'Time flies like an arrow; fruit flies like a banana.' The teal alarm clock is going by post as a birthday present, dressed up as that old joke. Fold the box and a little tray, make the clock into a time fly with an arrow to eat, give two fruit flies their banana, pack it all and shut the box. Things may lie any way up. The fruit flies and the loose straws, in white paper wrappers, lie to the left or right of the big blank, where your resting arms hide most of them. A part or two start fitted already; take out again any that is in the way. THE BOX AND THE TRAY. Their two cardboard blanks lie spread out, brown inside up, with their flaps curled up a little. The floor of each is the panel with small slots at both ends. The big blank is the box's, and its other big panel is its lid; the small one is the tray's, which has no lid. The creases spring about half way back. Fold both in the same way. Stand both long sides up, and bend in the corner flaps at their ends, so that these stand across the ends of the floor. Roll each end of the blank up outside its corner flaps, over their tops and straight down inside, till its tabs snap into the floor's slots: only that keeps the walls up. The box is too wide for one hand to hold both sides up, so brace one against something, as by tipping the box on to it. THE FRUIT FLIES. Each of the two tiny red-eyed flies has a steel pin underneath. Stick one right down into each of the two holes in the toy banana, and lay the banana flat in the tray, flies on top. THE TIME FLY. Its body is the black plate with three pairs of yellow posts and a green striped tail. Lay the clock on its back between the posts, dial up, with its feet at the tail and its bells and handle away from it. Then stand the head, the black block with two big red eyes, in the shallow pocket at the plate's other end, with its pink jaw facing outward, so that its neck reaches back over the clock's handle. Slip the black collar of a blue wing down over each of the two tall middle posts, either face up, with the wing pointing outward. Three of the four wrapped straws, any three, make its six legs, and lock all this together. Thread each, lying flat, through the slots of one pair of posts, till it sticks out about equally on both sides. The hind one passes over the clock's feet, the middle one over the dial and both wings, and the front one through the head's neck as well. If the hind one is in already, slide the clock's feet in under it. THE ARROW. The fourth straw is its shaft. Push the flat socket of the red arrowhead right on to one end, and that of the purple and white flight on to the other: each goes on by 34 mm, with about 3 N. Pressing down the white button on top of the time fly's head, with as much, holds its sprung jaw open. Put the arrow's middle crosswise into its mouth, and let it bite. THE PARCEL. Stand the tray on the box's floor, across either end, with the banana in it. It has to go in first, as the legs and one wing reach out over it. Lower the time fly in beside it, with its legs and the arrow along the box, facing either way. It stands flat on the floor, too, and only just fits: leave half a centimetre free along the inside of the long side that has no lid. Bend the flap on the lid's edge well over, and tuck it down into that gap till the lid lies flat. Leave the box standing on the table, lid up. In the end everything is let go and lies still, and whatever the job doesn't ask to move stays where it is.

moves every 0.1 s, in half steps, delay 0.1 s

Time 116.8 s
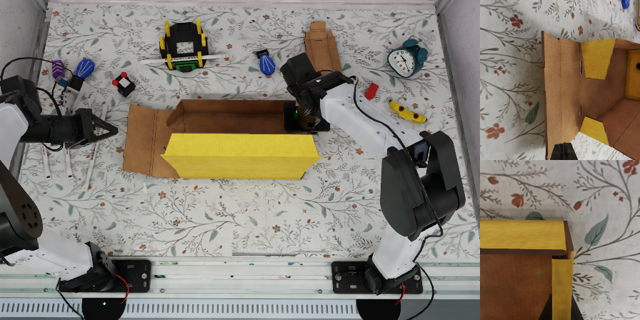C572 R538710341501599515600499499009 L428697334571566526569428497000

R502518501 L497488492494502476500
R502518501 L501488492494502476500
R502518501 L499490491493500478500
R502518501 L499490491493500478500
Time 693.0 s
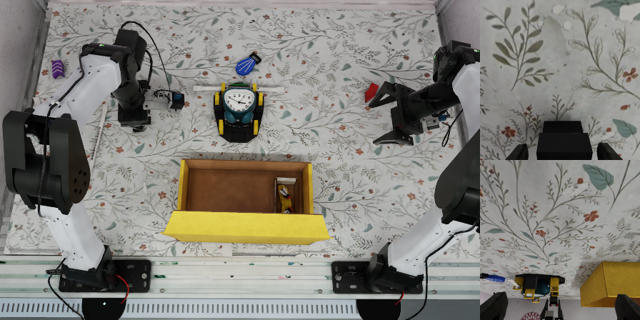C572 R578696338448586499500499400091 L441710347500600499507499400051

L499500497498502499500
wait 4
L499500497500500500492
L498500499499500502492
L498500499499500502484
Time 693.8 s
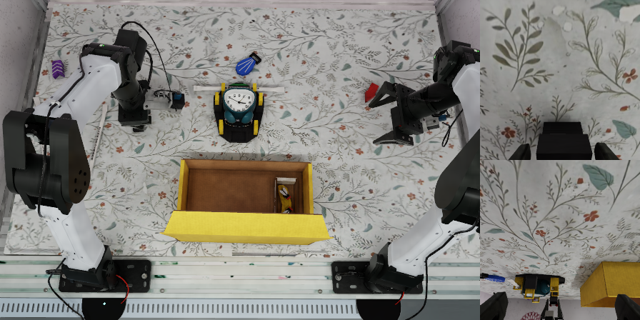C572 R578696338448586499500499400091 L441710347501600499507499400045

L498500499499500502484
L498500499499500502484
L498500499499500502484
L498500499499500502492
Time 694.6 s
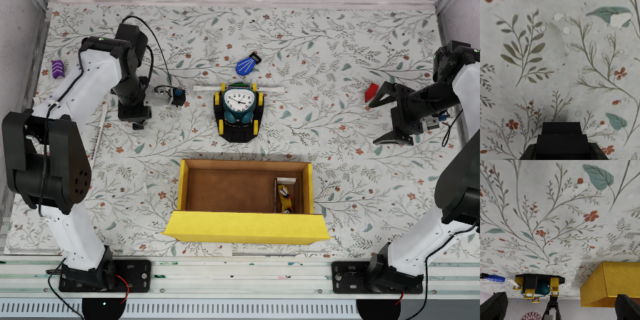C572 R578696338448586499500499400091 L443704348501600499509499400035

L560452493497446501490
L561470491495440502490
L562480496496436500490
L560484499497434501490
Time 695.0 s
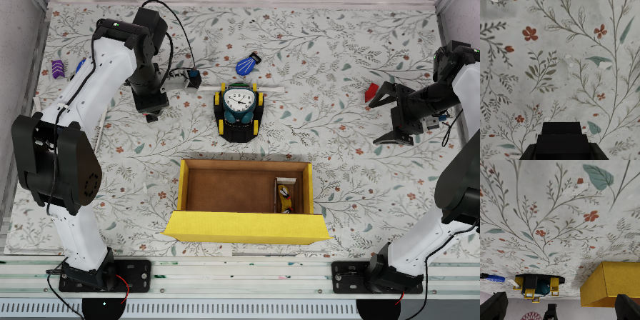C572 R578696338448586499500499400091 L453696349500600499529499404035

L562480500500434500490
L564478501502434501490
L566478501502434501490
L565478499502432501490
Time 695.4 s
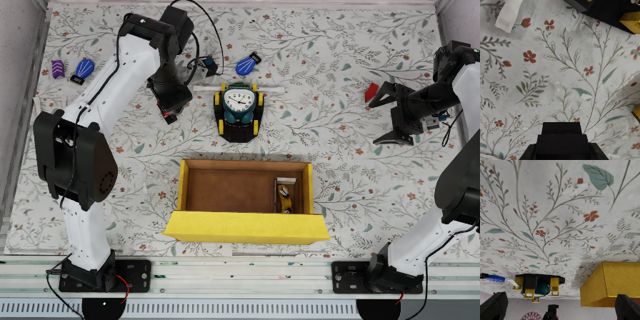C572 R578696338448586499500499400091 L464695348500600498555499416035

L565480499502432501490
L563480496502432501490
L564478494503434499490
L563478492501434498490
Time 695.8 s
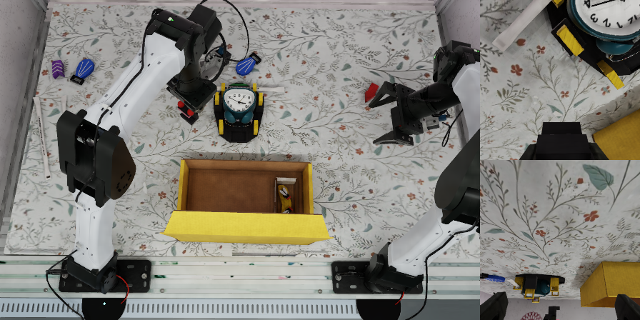C572 R578696338448586499500499400091 L474693348500600499574499433035

L562478489503434497490
L564480490504434495490
L563482485505434491490
L564482488508434490490
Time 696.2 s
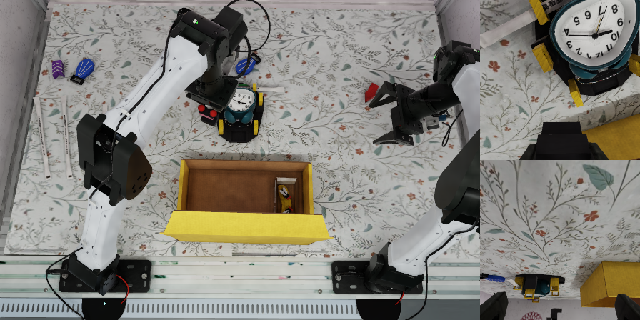C572 R578696338448586499500499400091 L487690346502600501591499459035

L564500490507436492490
L563514498507440492490
L547518505507452494490
L527528512505466498490
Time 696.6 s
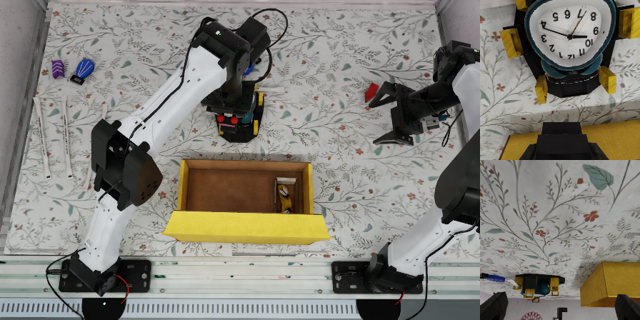C572 R578696338448586499500499400091 L496691341503600502599498484035

L513528516504478500490
L506532517502486501490
L503534514501490503490
L502532511501492503490
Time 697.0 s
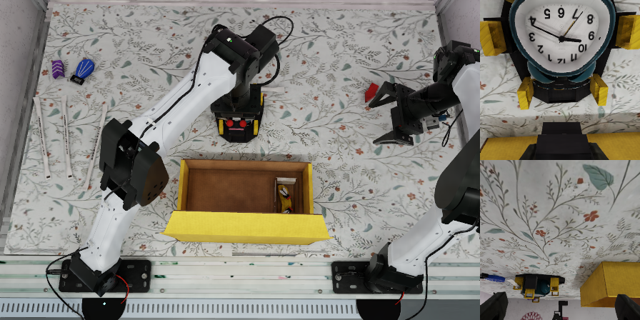C572 R578696338448586499500499400091 L499695341503600501600497494035

L502526511501494503490
L502520511
L502520511
L502520511502496501490
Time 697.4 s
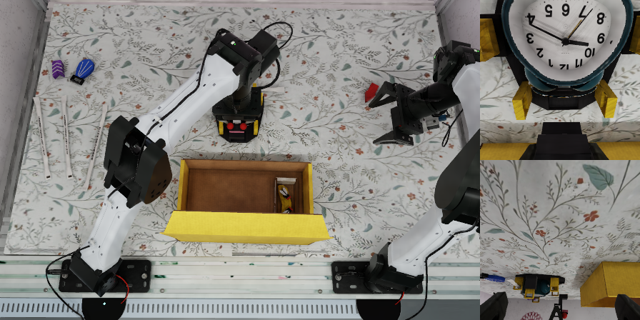C572 R578696338448586499500499400091 L499699341501600499600499495035

L500516511
L502512511
L503506510
L503500510504496500490
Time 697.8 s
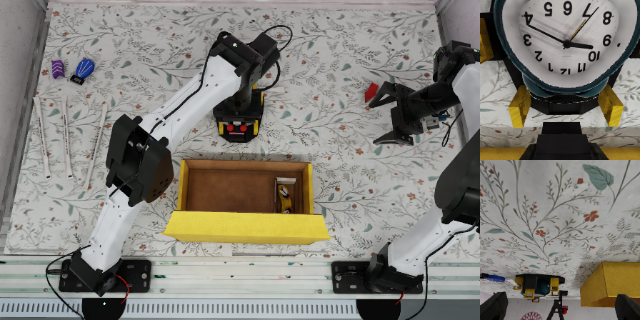C572 R578696338448586499500499400091 L499702341500600498600500496035

L503500510504496500490
L502500511504498500490
L502498511504498500490
L502498511507498498490
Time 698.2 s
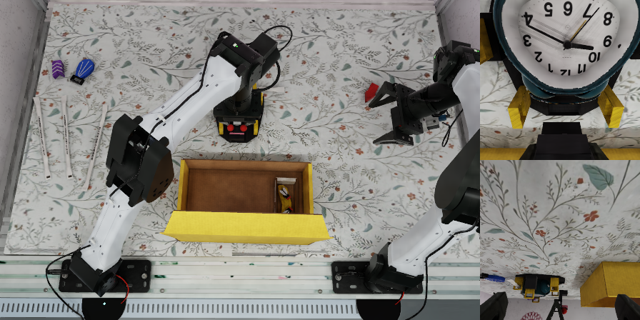C572 R578696338448586499500499400091 L499702341500600498600500496035

L504496512507498498490
L504496512507498498490
L500496511507498498490
L499494513507498498490
L500494511504498500490
L500492511504498500490
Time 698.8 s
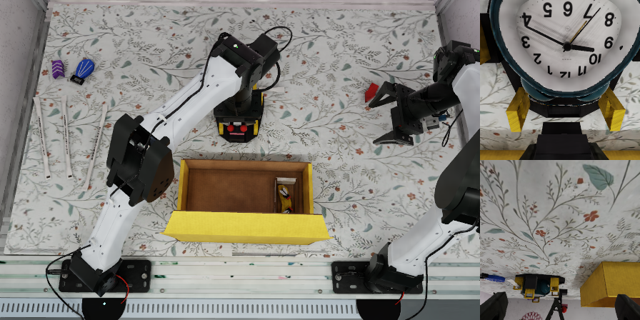C572 R578696338448586499500499400091 L499703341500600498600500496035

L502492511507498498490
L502494511507498498490
L500494511505498498490
L500494511
L501494509
L501494509
L501494509506498500490
L501494509506498500490
L501494509504498500490
L500494511505498498490
L500494511507498498490
L503494510507498498490
L501494509
L498494510
L498494510
L499492508
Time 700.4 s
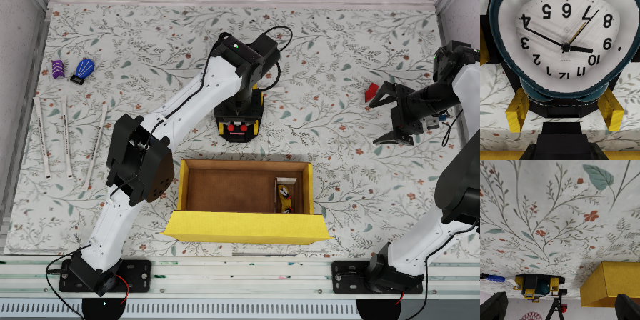C572 R578696338448586499500499400091 L499703341500600498600500496035

L499492508
L499492508
L500500511
L501504513
L503510514
L503512514
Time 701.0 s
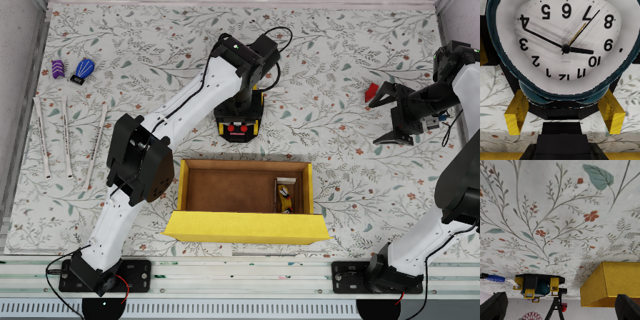C572 R578696338448586499500499400091 L499703341500600498600500496035

L503516514
L503520514
L503520514
L502516511
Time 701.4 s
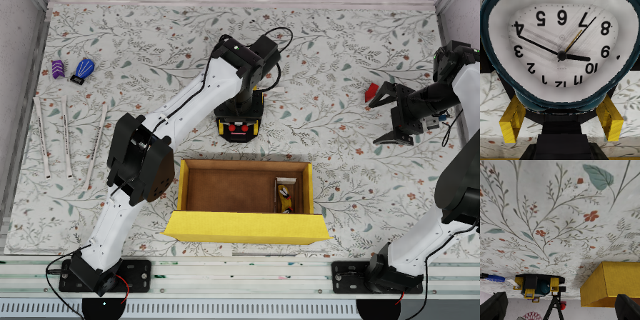C572 R578696338448586499500499400091 L500705342501600499600499496035

L500510511
L498506510
L498504510
L499506508
L499506508
L499504508
L497504507
L497504507
L497504507
L499504508
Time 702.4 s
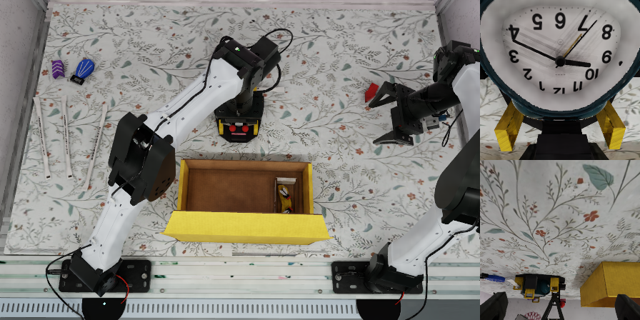C572 R578696338448586499500499400091 L500706343501600499600499496035

L498504510
L498504510
L498504510
L499504508
L499504508
L499504508
L498502506
L498502506
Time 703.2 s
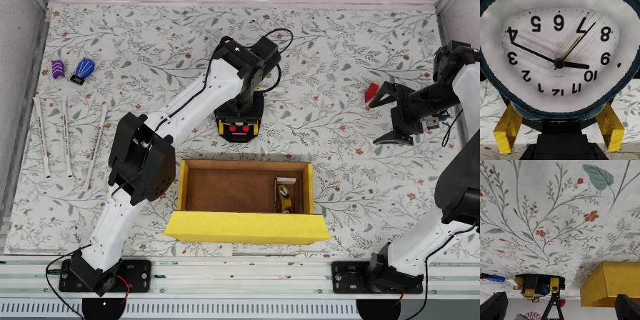C572 R578696338448586499500499400091 L501706343501600499600499496035

L498502506
L497502507
L497502507
L498502506
L498502506
L498502506
L498502506
L498502506
L498502506
L498502506
L498502506
L498502506
L498502506
L498502506
L498502506
L498502506
L499502504
L499502504
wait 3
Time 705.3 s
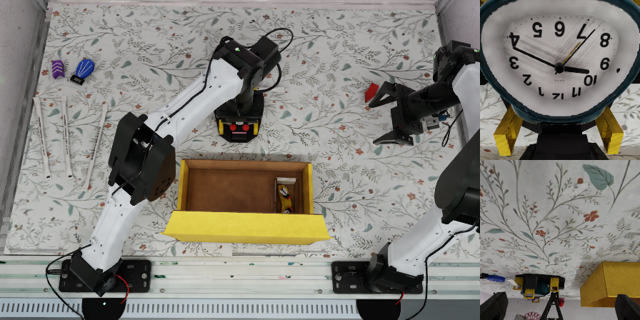C572 R578696338448586499500499400091 L501707344501600500600499497035

L497506501
L495508502
L497514503
L497514503
L499516504
L499518504
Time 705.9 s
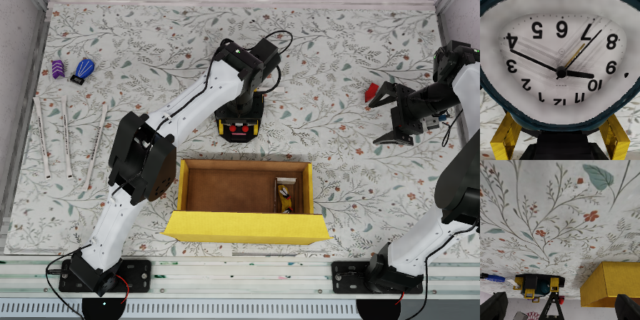C572 R578696338448586499500499400091 L500709343501600500600499497035

L499512504
L499510502
L501506503
L499506502
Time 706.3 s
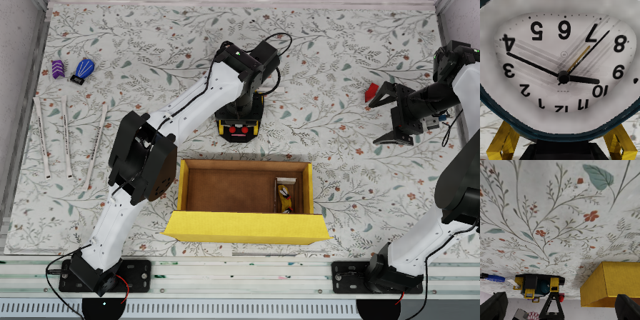C572 R578696338448586499500499400091 L500710343500600500600500497035

L501504503
L499506502
L501504503
L499506502
L501504503
L499504502
L501504503
L501504503
L499506502
L501504503
L500504500
L500502500
L500500500500500500514
L501500498500500500509
L501500498500500500505
hold
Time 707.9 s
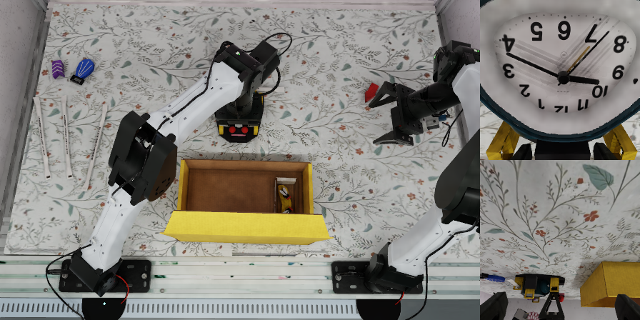C572 R578696338448586499500499400091 L500710343500600500600500497045

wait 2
L499484502503500499500
L503468503506500496500
L504454506509500493500
L506440507512502490500
L504408506512502490500
L504380506512502490500
L481378521512504490500
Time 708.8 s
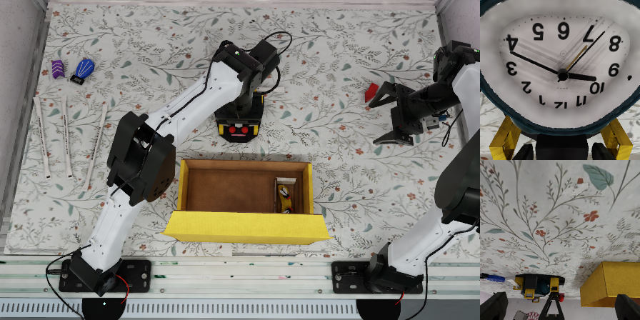C572 R578696338448586499500499400091 L501707344501600502600499497043

L453394527510506491500
L428422526505508493500
L414444534505510493500
L418456535505514491500
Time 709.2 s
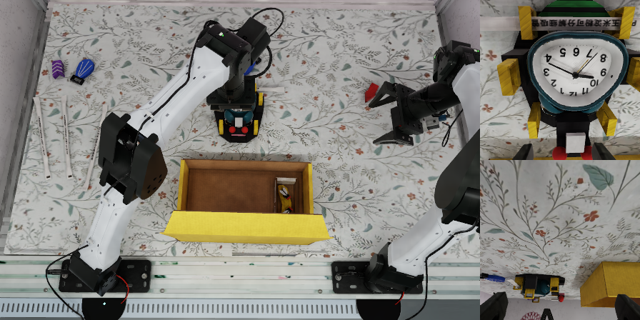C572 R578696338448586499500499400091 L495697349504600505600496497043

L423464533506518489500
L456464526509518488500
L457464529511518487500
L453462534514520486500
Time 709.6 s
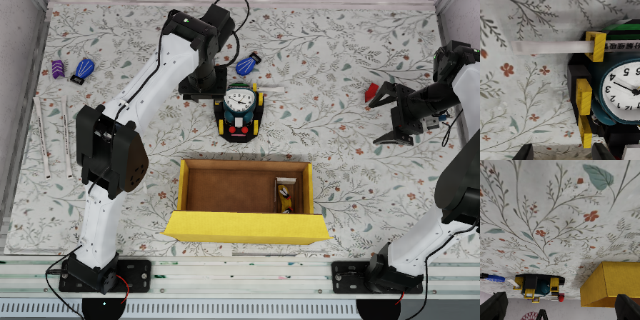C572 R578696338448586499500499400091 L481697354503600503600497496043

L439462537514520486500
L454458532514516486500
L449458532516516487500
L449460532518518487500
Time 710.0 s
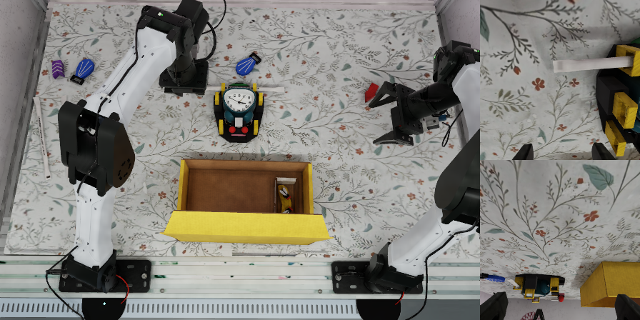C572 R578696338448586499500499400091 L470698359506600504599494491043

L439462532518520487500
L457460529517516489500
L449460532517516489500
L447462531517518489500
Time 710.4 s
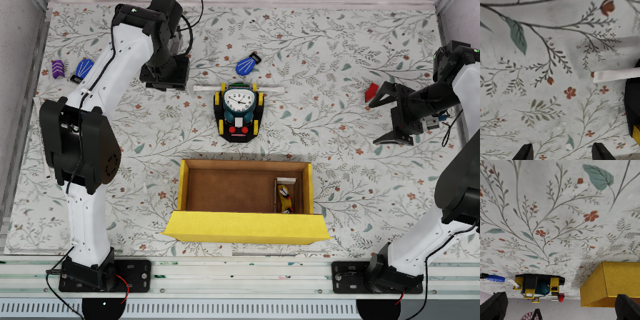C572 R578696338448586499500499400091 L460699362508599506599493487043

L436464533517520489500
L452462525517516489500
L448462525519516490500
L446462524518518492500
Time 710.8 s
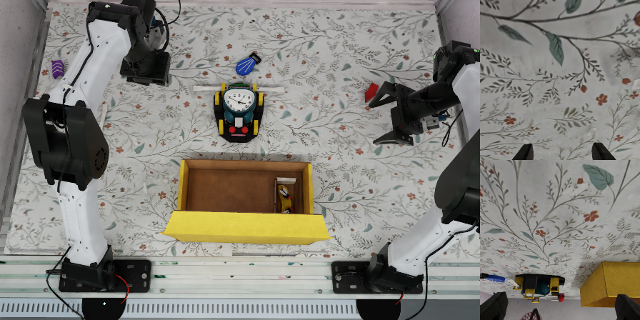C572 R578696338448586499500499400091 L451699366510599508598491483043

L436460529521520491500
L454458525520516493500
L446460524522516493500
L445462522522518493500
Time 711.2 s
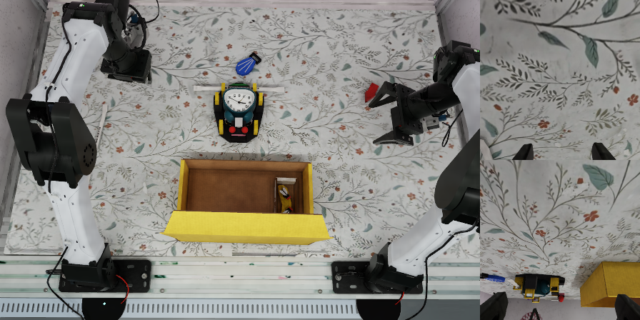C572 R578696338448586499500499400091 L439700369512599510597491479043

L433462524522518493500
L451458522522516493500
L444458524521516495500
L444460524523518496500
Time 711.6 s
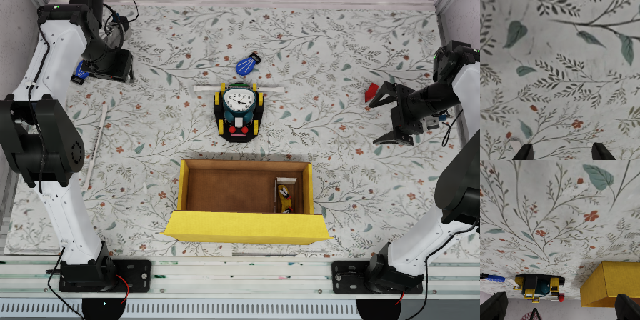C572 R578696338448586499500499400091 L428701370513598513597491476043

L433462524523520496500
L453462523521516495500
L445466522523516496500
L440468522522518498500
